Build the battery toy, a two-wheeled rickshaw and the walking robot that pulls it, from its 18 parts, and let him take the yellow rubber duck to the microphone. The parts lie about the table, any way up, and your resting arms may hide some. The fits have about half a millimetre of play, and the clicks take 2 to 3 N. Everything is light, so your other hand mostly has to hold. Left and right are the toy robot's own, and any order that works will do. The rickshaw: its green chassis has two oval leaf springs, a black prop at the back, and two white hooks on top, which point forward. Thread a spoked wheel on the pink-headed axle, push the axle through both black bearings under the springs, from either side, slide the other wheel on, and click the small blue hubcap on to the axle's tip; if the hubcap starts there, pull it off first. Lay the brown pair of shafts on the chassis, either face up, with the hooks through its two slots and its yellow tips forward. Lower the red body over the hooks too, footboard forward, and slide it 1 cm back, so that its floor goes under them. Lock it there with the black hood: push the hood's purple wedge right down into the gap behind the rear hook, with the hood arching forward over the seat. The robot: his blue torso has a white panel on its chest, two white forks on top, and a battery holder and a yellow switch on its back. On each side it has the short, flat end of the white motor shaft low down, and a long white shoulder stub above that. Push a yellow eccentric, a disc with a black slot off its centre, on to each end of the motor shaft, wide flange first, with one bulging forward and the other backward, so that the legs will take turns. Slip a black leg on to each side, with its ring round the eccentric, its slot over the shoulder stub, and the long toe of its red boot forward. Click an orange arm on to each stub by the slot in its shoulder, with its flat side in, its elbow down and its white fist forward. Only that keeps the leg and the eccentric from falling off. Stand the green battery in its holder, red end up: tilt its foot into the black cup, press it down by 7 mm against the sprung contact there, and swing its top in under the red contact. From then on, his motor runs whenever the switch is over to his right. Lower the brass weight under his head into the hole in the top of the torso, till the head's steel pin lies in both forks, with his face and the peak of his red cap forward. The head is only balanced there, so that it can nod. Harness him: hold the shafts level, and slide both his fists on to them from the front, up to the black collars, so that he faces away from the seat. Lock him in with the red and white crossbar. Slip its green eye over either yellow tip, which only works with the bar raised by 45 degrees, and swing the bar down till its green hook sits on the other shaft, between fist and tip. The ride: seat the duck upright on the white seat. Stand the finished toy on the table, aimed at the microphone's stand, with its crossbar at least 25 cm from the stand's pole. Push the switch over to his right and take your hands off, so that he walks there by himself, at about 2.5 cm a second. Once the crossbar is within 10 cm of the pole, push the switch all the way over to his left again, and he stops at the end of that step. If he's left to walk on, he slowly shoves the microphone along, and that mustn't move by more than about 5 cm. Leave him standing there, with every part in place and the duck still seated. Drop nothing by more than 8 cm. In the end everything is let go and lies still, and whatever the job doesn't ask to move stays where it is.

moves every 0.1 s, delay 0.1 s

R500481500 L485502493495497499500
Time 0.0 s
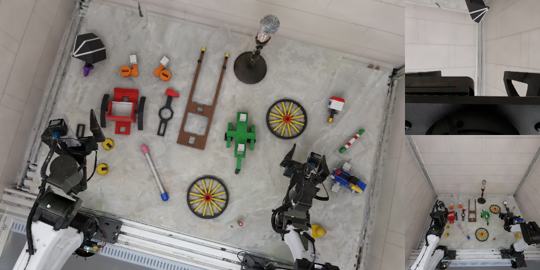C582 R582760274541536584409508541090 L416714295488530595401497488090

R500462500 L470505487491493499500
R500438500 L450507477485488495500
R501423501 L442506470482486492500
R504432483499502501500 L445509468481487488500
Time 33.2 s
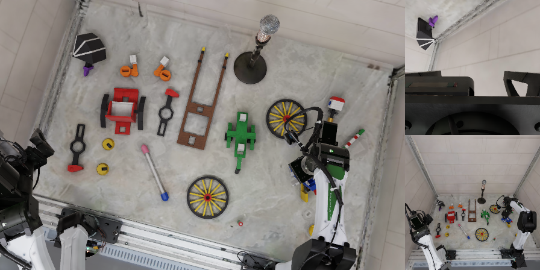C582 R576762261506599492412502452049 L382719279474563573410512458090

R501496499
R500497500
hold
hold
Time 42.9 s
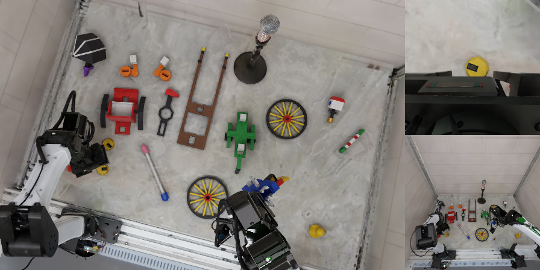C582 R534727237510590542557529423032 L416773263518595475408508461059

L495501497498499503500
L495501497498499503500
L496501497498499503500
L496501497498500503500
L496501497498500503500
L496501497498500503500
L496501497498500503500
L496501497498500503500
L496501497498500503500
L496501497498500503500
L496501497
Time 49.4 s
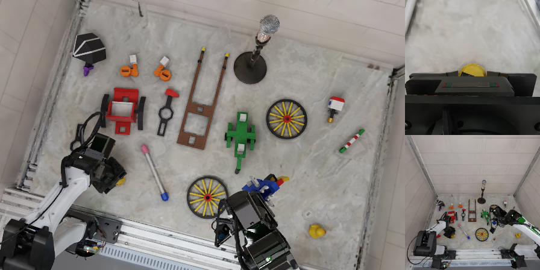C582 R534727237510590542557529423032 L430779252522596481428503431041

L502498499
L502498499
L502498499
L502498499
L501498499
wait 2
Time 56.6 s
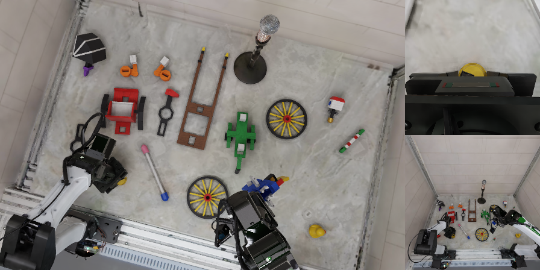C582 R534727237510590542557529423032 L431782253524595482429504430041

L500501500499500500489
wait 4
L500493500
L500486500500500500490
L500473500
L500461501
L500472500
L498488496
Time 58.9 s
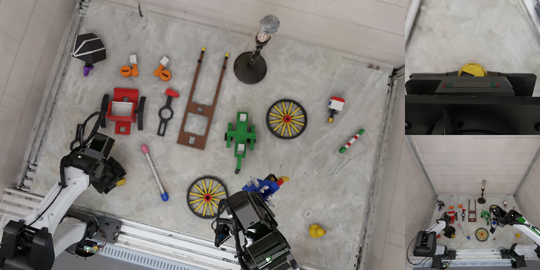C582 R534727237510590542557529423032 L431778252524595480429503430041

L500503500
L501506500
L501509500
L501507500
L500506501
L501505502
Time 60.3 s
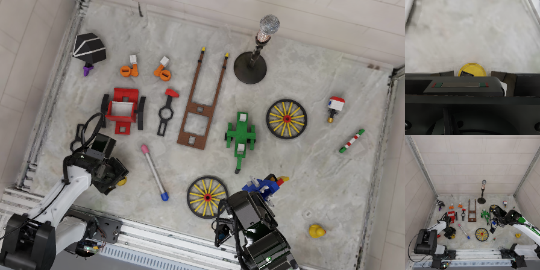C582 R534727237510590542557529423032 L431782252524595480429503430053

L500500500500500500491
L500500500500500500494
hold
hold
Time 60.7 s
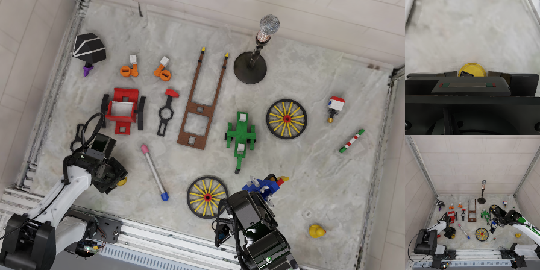C582 R534727237510590542557529423032 L431782252524595480429503430044

hold
L500500500500500500516
L500500500500500500516
L500500500500500500509
hold
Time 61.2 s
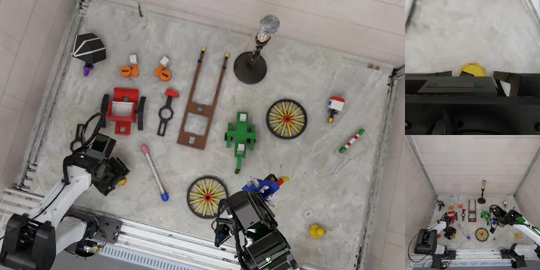C582 R534727237510590542557529423032 L431782252524595480429503430059

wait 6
R510514504497506496490 L499494501
R519528509494512492490 L497487503
R532548514491520486490 L496478504
R542560517489525482490 L495471506
R542559518491525482490 L495470505
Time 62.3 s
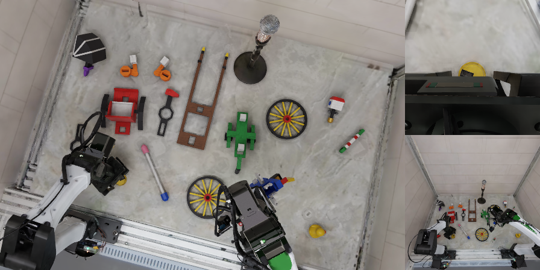C582 R537733240519592535553521418032 L431781252523595480429502429059

R540551518493523483490 L494474502
R530543514497517487490 L495482498
R522538508499512490490 L496488497
R513531502501507494490 L497492497
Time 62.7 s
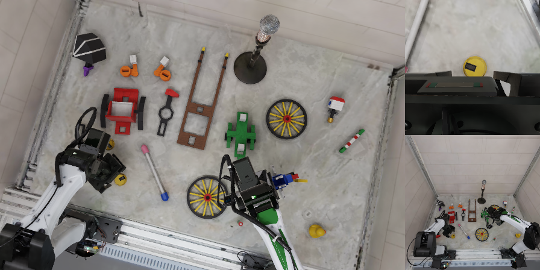C582 R549753246542589517533502406032 L430774254524595480430503429059

R508526500501504496490 L498492499
R506517500501503497490 L499492501
R506510499500502497490 L499493502
R506506497499502497490 L499493502
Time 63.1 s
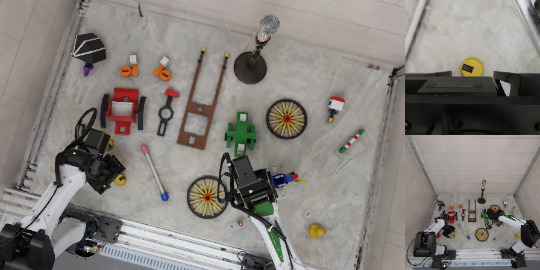C582 R550760248545588517530503405032 L429774253524595479429502429059

R506504495498502497490 L499493502
R506504494498501497490 L499493502
R506504493497501497490 L499493502
R506504493497501497490 L499493502
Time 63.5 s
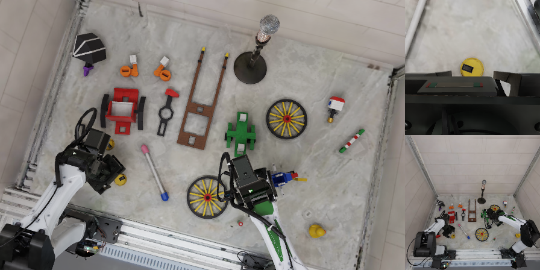C582 R550760248545588518529505404032 L429774253524595479429502429059

R506504493497501497490 L499493502
R506504493497501497490 L499495501
R506504493497501497490 L499498500
R506504493497501497490
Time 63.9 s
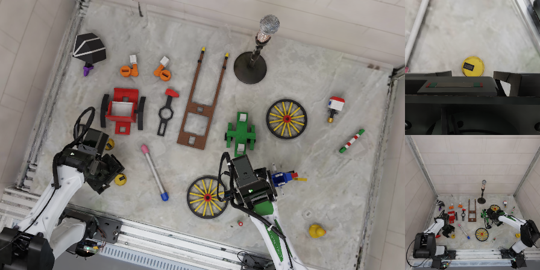C582 R550760248545588518529505404032 L429772254524595480429503430059

R506504493497501497490
R506504493497501498490
R505503494498501498490
R503502496
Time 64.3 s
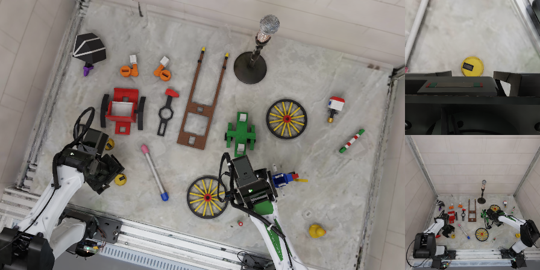C582 R551761248546587517529503404032 L429772254524595480429503430059

R502501497
R501500498
R501500497
R501501497
R501501497
R501501497
R501500498
R501500498
hold
R501500498
R501504498
R501506498
R501509499
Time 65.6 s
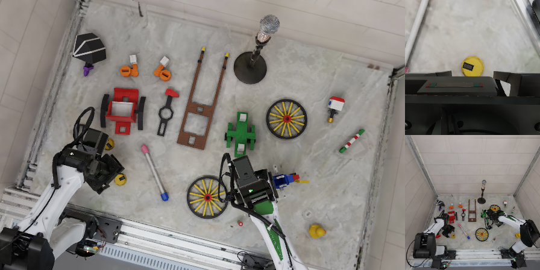C582 R551762247547587516528502404032 L429772254524595480429503430059

R501508501
R500508502
R500507503
R500506503
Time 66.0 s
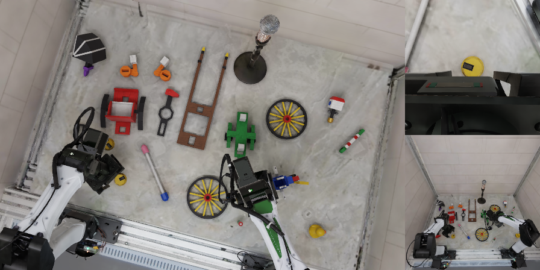C582 R552764246547587515528501404032 L429772254524595480429503430059

R500505502
R500503502
R500502502
R499502502500501500514
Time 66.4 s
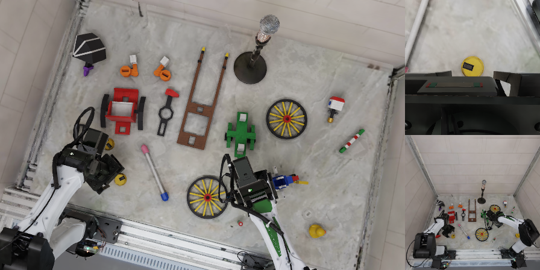C582 R552765246547587515528502404032 L429772254524595480429503430059

R499502501
R499502501
R498501501500500501489
R498501501500500501489
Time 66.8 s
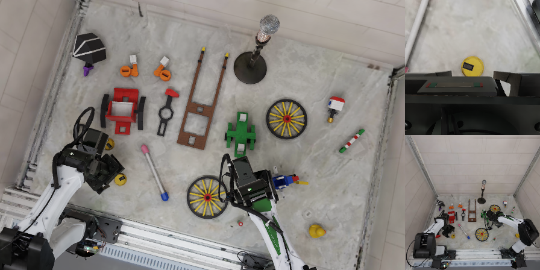C582 R552765246549586515528501404042 L429772254524595480429503430059

R498501501500500502493
R498501501
R498501501
R497501501
R497501501500500502517
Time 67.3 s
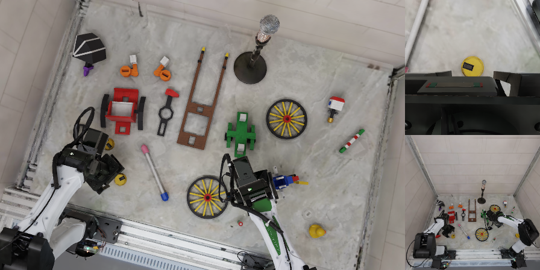C582 R552765246549586515527501404034 L429772254524595480429503430059

R497501501500500502517
R497501501500500502510
R497501501
R497501501
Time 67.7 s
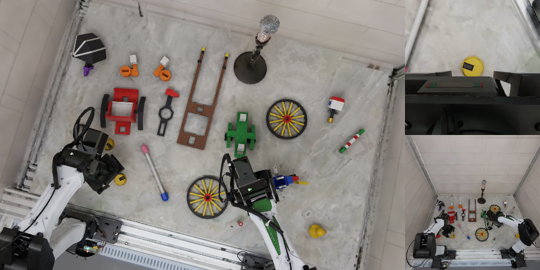C582 R552765246549586515527501404050 L429772254524595480429503430059

R497501501
R497501501
R498501501
hold
hold
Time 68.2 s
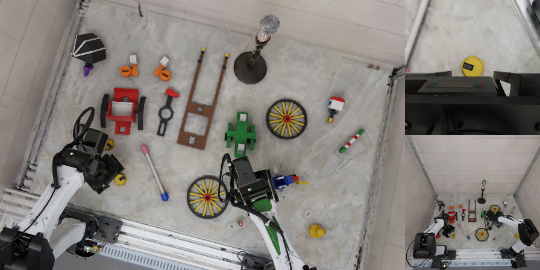C582 R552766246548587515527502404050 L429772254524595480429503430059

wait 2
R501497500
R502494499501501499500
R502494499
R501494499
R501494500
R501494500
R501494500
R501494500
R501494500
R501495500
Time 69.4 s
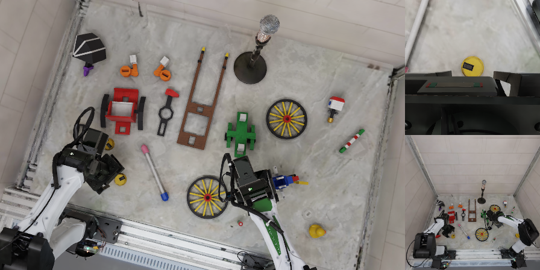C582 R552766246547587514527502404050 L429772254524595480429503430059

R501496500
R501497500
R501497500
R501497500
R501497500
R501497501
R501497500
R501497500
R501497500
R501497500
R500497500
R500498500
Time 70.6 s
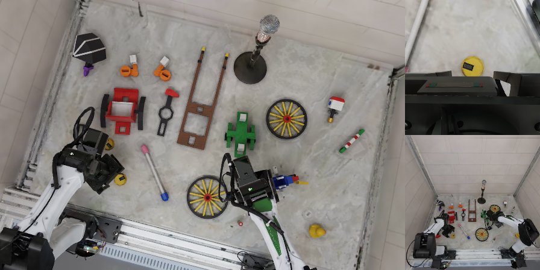C582 R552765246548587515526502404050 L429772254524595480429503430059

hold
hold
hold
R500500500500500500469
R500500500500500500469
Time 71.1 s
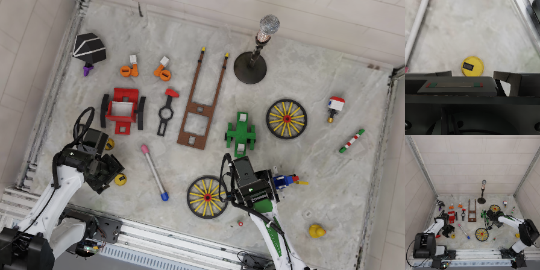C582 R552765246548586515526502404050 L429772254524595480429503430059

R500500500500500500483
R500500500500500500489
R500500500500500500489
R500500500500499500489
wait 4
R500492500 L500499499505509499500
R500484499 L500498498509518499500
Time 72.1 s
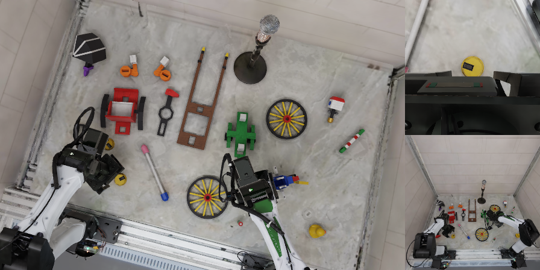C582 R552764246548586515526502404032 L429772254524595480428504430059

R497469499500499501490 L500497496513527499500
R492457500501497502490 L498498494515533500500
R473452498503488507490 L498500493516536501500
R455452493503479512490 L497500495517538501500
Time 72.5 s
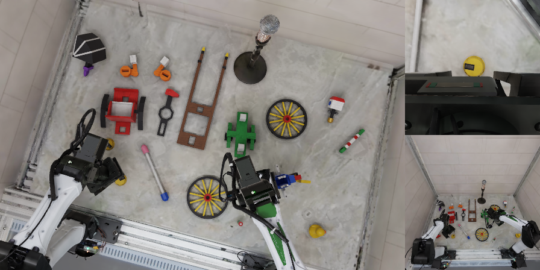C582 R551755248547587519527506404032 L429769253522597487415513449059

R442456489503473515490 L497500497517539502500
R439458490503471516490 L497501498518539503500
R444463493503473515490 L498501499518539503500
R449468495502474513490 L498501499518539504500
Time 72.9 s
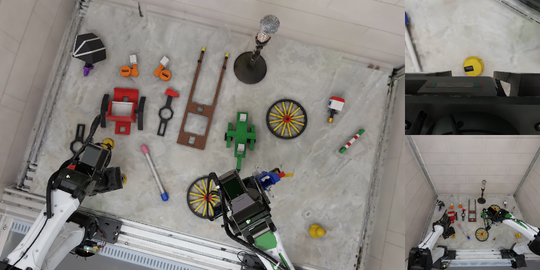C582 R535739245527590535549519415032 L429768250519598495403518485059

R456473497502477511490 L498500500518539504495
R460476498502480510490 L499500500519539505495
R467481499502483509490 L499500501518537505500
R472484500502486508490 L499500501517535506500
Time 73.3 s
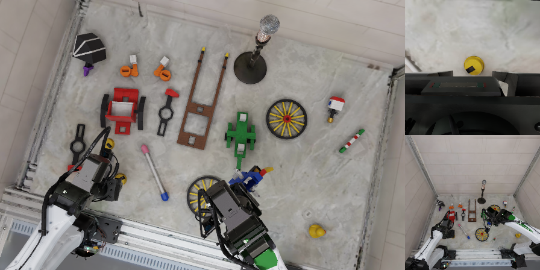C582 R524731243510591541564526428032 L428767248516599505404514525055

R481489501502491506490 L500506504514529505500
R485492502502494505490 L501512505512524505500
R489494503502496504490 L503518507508516503500
R490494504502497504490 L505519511507510502500
